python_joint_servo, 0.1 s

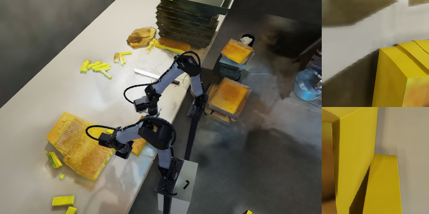R joints 44 106 63 -48 -5 49, 214 -24 22, -6 5 -100, -9 -99 -5, 10. L joints 4 95 51 -47 19 6, 258 216 34, 0 -32 -95, -3 -95 32, 0. Camera -130 682 1187, 24 -56 -79, -92 -39 0
right.servo_j([0.771, 1.848, 1.098, -0.830, -0.082, 0.857])
right.gripper.move(0.010)
left.servo_j([0.077, 1.656, 0.882, -0.819, 0.328, 0.108])
left.gripper.move(0.000)

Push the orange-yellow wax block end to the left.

right.servo_j([0.867, 1.967, 1.297, -0.745, -0.113, 0.965])
left.servo_j([0.238, 1.727, 0.942, -0.907, 0.328, 0.344])
